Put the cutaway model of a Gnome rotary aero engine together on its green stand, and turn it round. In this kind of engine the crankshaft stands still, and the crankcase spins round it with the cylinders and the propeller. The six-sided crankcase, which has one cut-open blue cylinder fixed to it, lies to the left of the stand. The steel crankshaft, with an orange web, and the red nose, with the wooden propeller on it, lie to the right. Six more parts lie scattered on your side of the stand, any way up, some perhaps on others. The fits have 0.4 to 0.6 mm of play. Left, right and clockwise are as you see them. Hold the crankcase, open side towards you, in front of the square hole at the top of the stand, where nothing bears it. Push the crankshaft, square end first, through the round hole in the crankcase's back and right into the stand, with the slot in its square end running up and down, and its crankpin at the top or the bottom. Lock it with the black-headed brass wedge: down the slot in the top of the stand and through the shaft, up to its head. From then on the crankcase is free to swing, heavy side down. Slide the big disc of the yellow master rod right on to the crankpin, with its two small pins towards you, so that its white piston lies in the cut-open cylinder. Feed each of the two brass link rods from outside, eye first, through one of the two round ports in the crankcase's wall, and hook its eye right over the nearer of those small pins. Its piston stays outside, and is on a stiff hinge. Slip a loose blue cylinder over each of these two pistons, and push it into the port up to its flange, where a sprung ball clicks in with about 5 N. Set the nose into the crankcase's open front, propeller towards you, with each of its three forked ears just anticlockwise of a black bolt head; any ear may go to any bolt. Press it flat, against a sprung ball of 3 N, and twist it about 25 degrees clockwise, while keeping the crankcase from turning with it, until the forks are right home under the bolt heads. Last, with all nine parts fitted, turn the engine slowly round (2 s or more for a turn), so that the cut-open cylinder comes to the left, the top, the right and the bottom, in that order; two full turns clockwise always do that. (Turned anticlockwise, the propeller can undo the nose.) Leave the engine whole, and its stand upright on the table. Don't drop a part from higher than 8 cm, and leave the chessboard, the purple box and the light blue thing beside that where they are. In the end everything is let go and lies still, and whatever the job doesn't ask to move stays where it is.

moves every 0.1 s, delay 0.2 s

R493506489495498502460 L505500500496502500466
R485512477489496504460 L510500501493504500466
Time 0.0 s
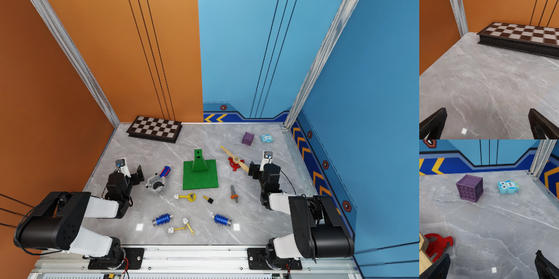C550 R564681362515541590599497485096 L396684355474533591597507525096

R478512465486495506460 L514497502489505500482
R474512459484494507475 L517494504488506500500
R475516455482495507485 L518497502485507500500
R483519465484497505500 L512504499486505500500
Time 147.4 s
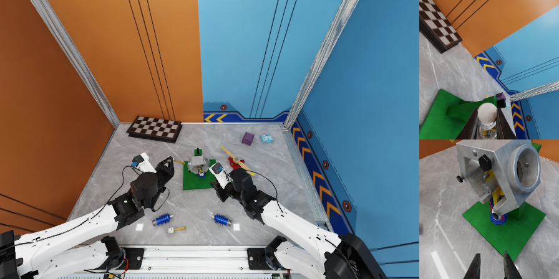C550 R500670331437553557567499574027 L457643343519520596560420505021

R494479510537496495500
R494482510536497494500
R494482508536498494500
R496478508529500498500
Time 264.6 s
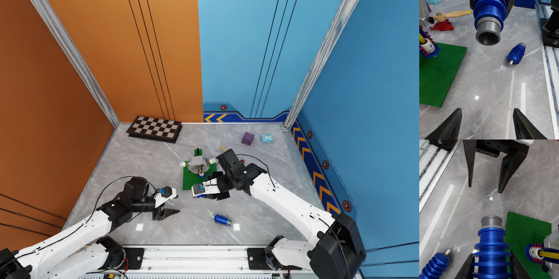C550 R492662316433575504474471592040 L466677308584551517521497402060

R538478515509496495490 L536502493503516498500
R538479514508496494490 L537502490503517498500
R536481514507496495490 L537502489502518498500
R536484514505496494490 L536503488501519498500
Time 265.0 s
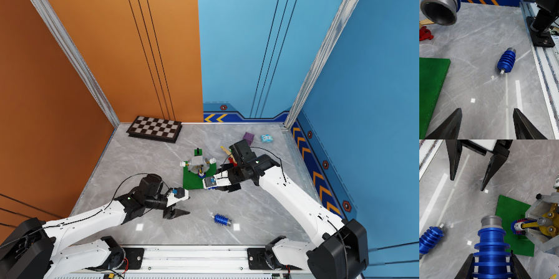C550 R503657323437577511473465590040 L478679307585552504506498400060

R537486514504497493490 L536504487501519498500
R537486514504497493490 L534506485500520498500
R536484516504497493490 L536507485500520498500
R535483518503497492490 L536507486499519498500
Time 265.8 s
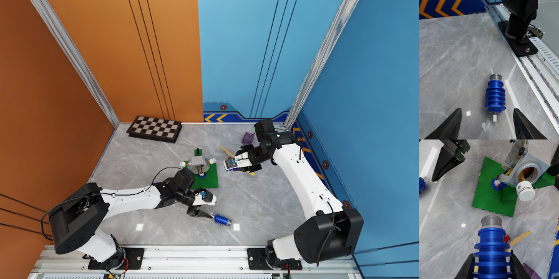C550 R524650341448583520470461587040 L503681303583550476472502404061

R512487506502499497490 L496507493497503502500
R510488505 L496507494497503502500
R509489503 L496506494497502501500
R508490503501499499490 L497506495497502501500
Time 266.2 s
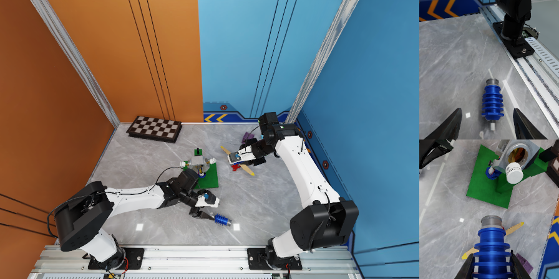C550 R528648346451584522468460586040 L505681301582550473468502405061

R508490501 L498505496498501501500
R507489501501499499490 L498505497
R507489502 L498503498
R506490500501500499490 L498502499
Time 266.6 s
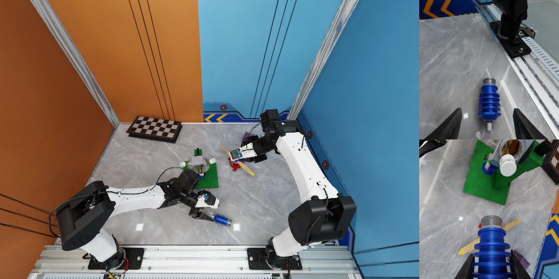C550 R530647348452585523468459585040 L504682300582550471467500406061

R505492498 L498502499
R504493495 L498502499
R504492495 L498502499
R504492495 L499502499
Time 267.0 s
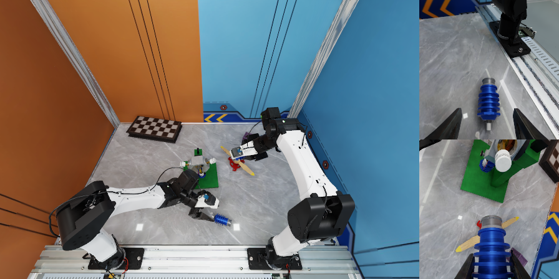C550 R531646350452585523468459585040 L504682300582550471466499406061

R504492495
R503493496
R501494496
R500496497
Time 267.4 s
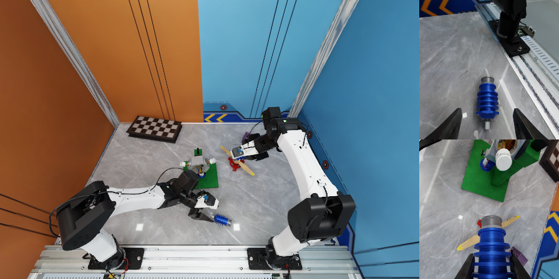C550 R532645350453585523468459585040 L504682300581550470466499406061

R500496498
R500497499
R499497500
R499497500
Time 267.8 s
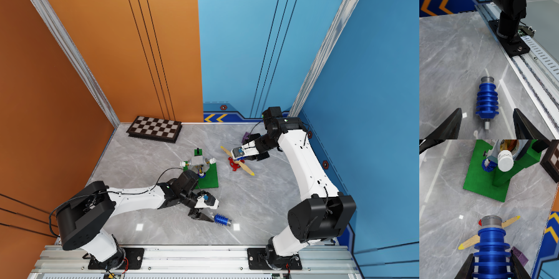C550 R532645349453585523468460586040 L504682300581550470466499406061

R499497500
R499497500
R499498500
hold
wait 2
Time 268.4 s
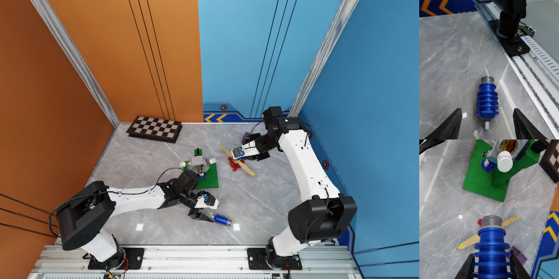C550 R532644349453585523468459585040 L504682300581550470466499406061

hold
L507501504502499498500
L514502507503497495500
L518513504502497496500
L517521501501497497500
L514521500
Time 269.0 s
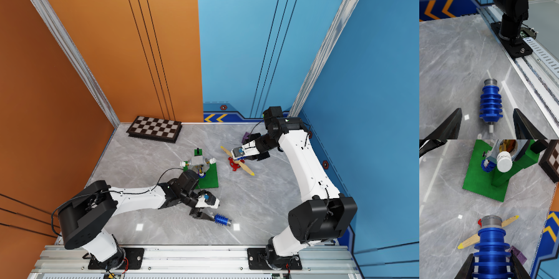C550 R532644349453585524468459585040 L506683301583548472467501406061

L510517501501498500500
L508512502
L506511502501498500500
L504511501500498501500
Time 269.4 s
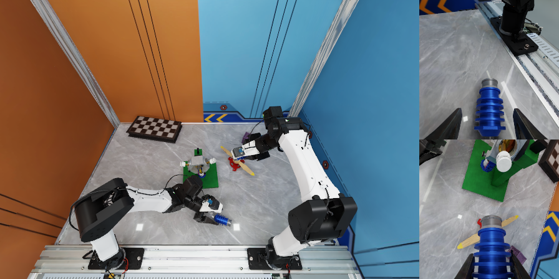C550 R532644349453585524468458585040 L509690299583548471467501406061

L503512500
L502511500499498502500
L502512500
L502512500499499503500
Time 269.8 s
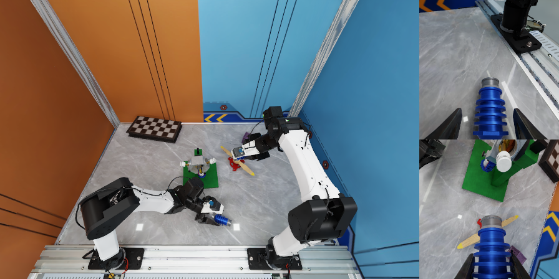C550 R532644349453585524468458585040 L510693298583548471467500406061

L501511501
L501507502
L502504503
L502503503
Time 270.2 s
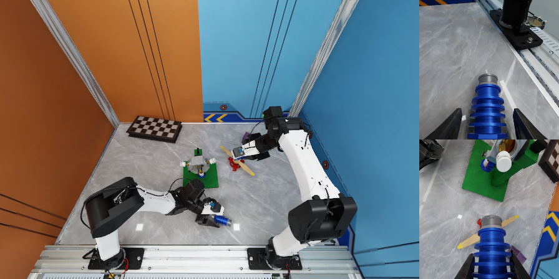C550 R532644349453585524468458585040 L510696297582549470467499406061

L502503503
L502502503
L502502503
L502500502
L502499502
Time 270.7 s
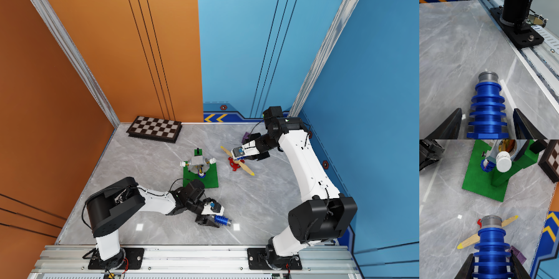C550 R532644349453585524468458585040 L510697298582550471467498405061

L502498501
L501498501
hold
hold
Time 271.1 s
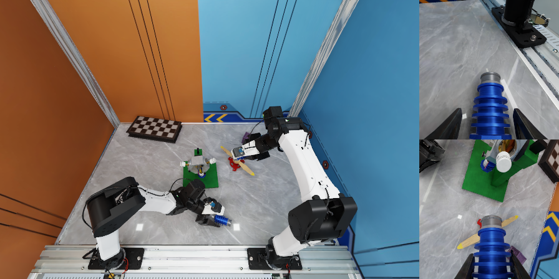C550 R532644349453585524468458585040 L510696298582550472468499405061

hold
L500500500500500500460
L500500500500500500460
L500500500500500500460
L500500500500500500461
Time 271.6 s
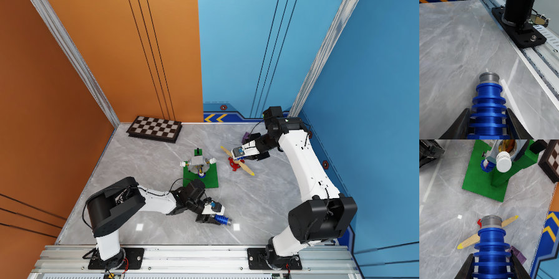C550 R532644349453585524468458585040 L510696298582550472468499405041

L500500500500500500461
L500500500500500500461
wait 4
L494495497498500504490
L489491495497500508490
L476475501500497508490
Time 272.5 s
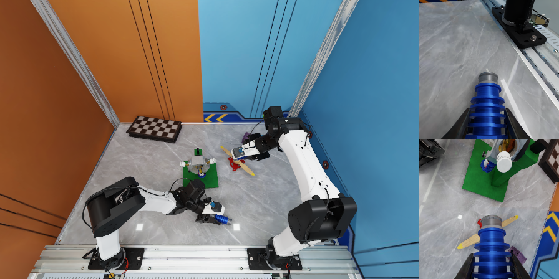C550 R532644349453585524468458585040 L510696298582550472468499405039

L465459507504495507490
L456449512508494505490
L447451515509492505490
L441462512507492508490
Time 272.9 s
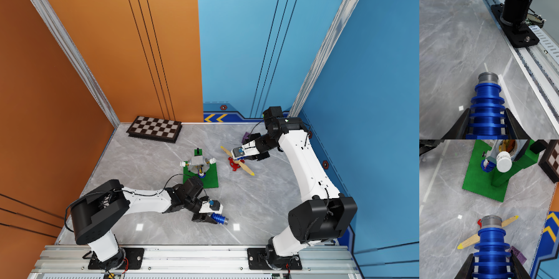C550 R532644349453585524468458585040 L505689299579555474471496404039

L439470508506493510490
L440470508506495510490
L443466509508496508490
L450467512509497506490
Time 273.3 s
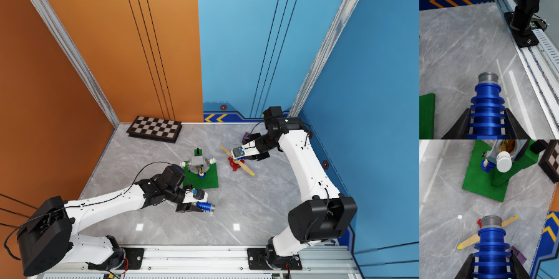C550 R532644349453585524468458585040 L489673305579560488482504402039

L456470512509499505490
L461477510507500505490
L461482511506500505490
L461484513506499504490
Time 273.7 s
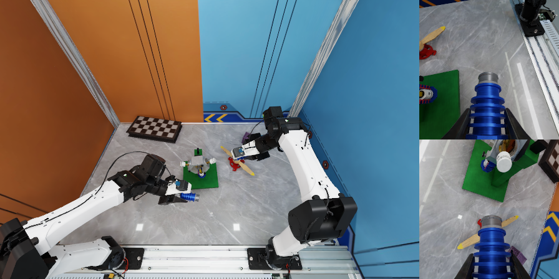C550 R532644349453585524468458585040 L474663312576565499489511401039

L462483513506499503490
L465481516506498502490
L468480518506498501490
L469481521505497501490
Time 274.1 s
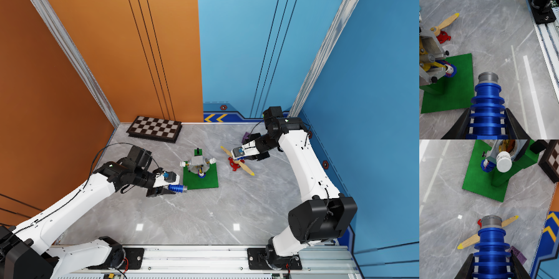C550 R532644349453585524468458585040 L462659319572569506494514401039

L478487514503498500490
L480489516502499500490
L482489518502499500490
L481487523502498500490
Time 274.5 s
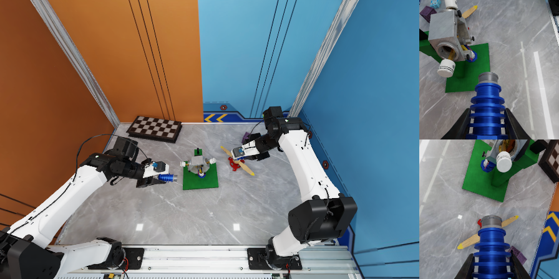C550 R532644349453585524468458585040 L453654326569571514500519402039

L484487520503499500490
L490490510
L497493507501501500490
L501495507
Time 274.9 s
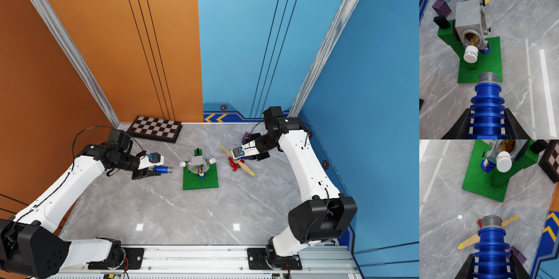C550 R532644349453585524468458585040 L446652335567572518504521402039

L503495510
L503496509501501500490
L503496508
L503495507
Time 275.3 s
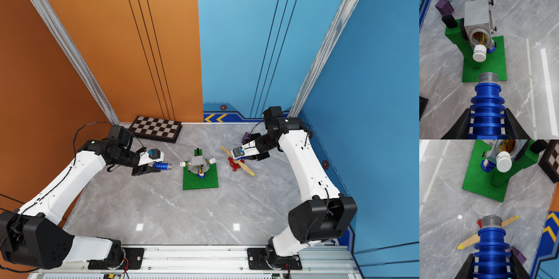C550 R532644349453585524468458585040 L446651338567572518504521402039

L503495508502500500490
L503495508
L503495506
L502495505
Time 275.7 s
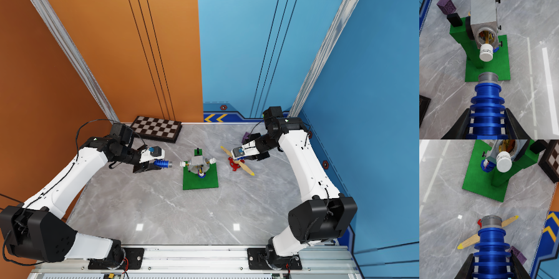C550 R532644349453585524468458585040 L446651341566573519504521402039

L502495503
L502495501
L502495501
L502495501
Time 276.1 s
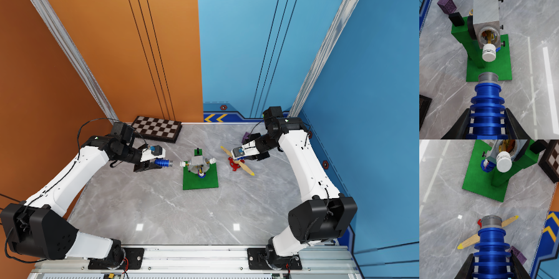C550 R532644349453585524468458585040 L446651342565573519504521402039

L502495501
L502496501
L501497500
L501498499
L501498499
L501498499
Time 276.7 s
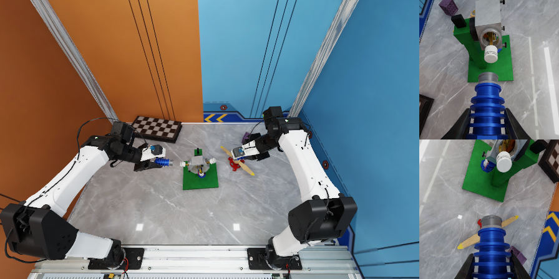C550 R532644349453585524468458585040 L447651343566573520504522403039

L501498499
L501498499
L501498499
L501498499
L501498499
L500498499
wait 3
L503500499
L506501499501500500490
L507502500
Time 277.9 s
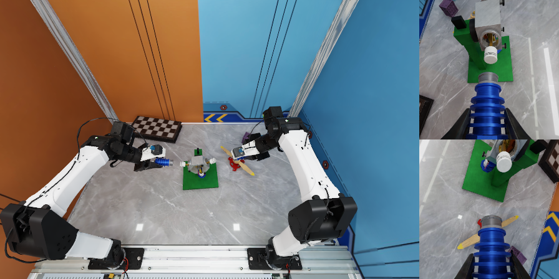C550 R532644349453585524468458585040 L447651342566572519504522403039

L507504500502500500490
L506507500
L506510500501499501490
L506511499
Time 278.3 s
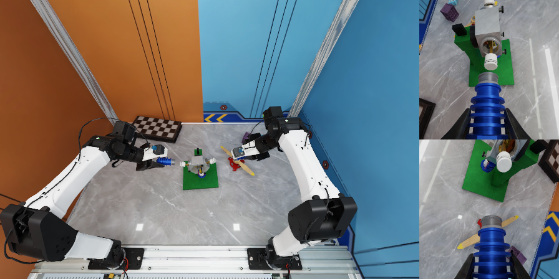C550 R532644349453585524468458585040 L449650343567571520503524403039

L505512500501498502490
L504512501501497502490
L502511502501498503490
L500510503500498503490
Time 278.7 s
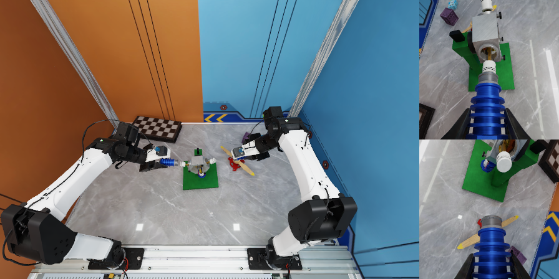C550 R532644349453585524468458585040 L453650342568570520503526403039

L497510503500498504490
L496511503500497504490
L495511503499497504490
L495511503499497504490
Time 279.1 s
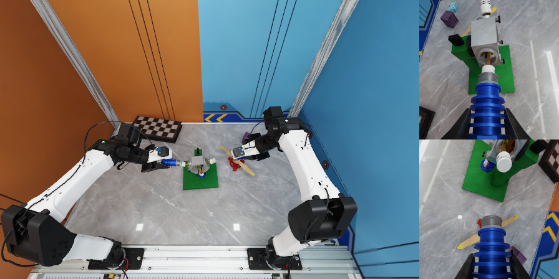C550 R532644349453585524468458585040 L454650342569569521502526404039

L495511502499498504490
L495511502499498504490
L495510501499498503490
L496509501499499503490
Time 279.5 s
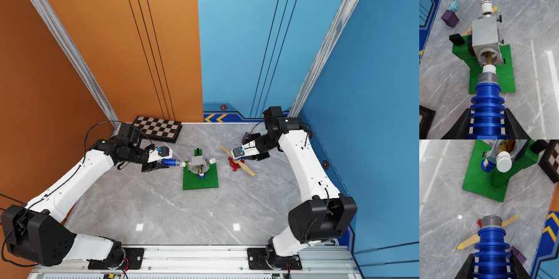C550 R532644349453585524468458585040 L454651342568570521503527404039

L499506501
L503503502
L503503502
L504502501
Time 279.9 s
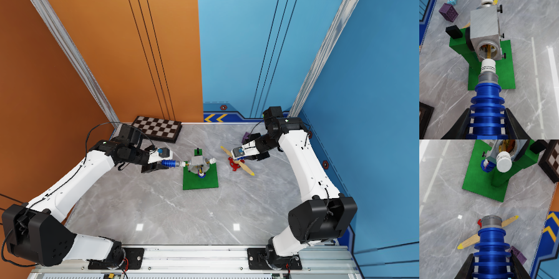C550 R532644349453585524468458585040 L453653342566572522503526404039

L503503501499501500490
L503503501
L503503501
L503503502
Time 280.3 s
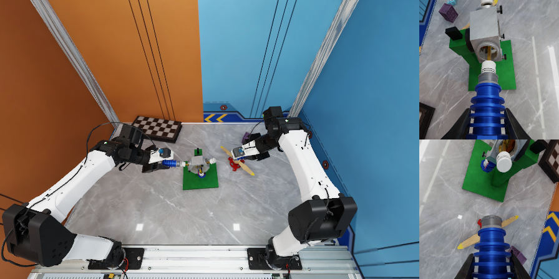C550 R532644349453585524468458585040 L454653342566572522503527404039

L503503502
L503503502
L503503502
L504502502
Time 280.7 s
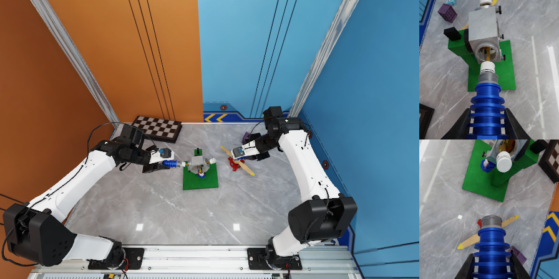C550 R532644349453585524468458585040 L454653342566572522502527404039

L504503502500501499490
L504502501
L505502501
L506503500
L506503500
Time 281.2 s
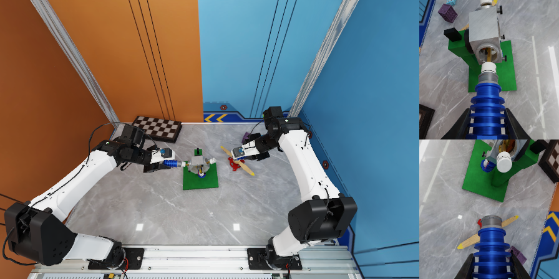C550 R532644349453585524468458585040 L455653343566572522502527404039

L506504501
L505504501
L505505501
L505505501
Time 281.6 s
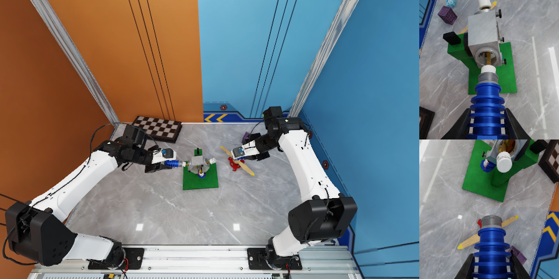C550 R532644349453585524468458585040 L457653343566572522502528404039

L505504502
L506504502
L506504502
L506504502
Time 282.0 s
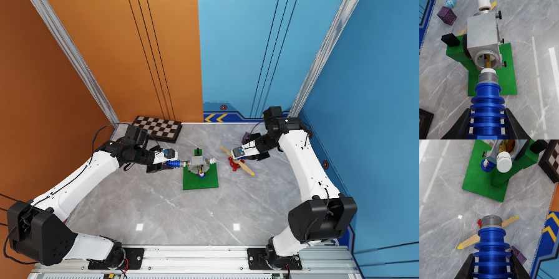C550 R532644349453585524468458585040 L458654343566572522502528404039

L506504502
L505504502
L505504502
L504504501
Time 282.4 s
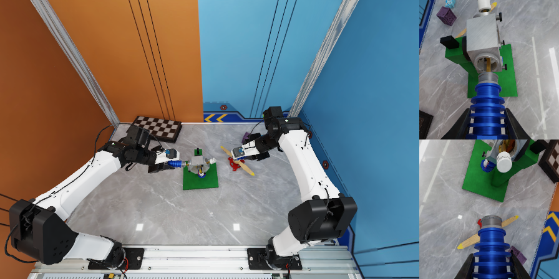C550 R532644349453585524468458585040 L459654343566572522502528404039

L503503501
L502503501
L502503501
L501503501
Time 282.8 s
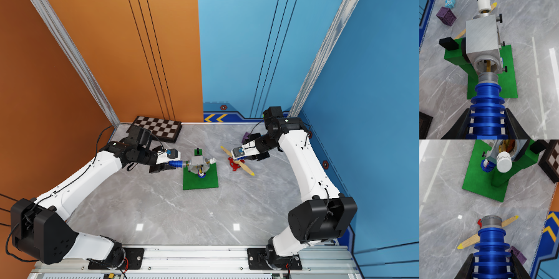C550 R532644349453585524468458585040 L460655343566572522502527404039

L501503501
L501502501
hold
hold
hold
